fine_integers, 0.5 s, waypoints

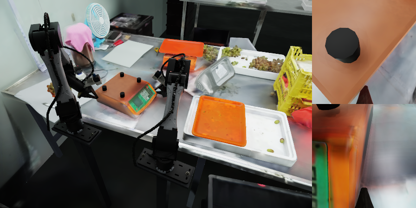R 474 54 16, -12 86 -50, 99 10 -6, 0. L 240 300 60, 37 -52 -77, -81 -58 1, 0. Camera -364 -346 731, 68 32 -66, 42 -91 0
47395,5398,1610,-15053,-16028,-8057,0,24039,29977,6045,24020,-12258,8513,0

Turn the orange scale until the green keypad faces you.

43785,5625,2558,-14772,-15850,-6690,0,27732,31483,7371,23785,-13058,9999,0
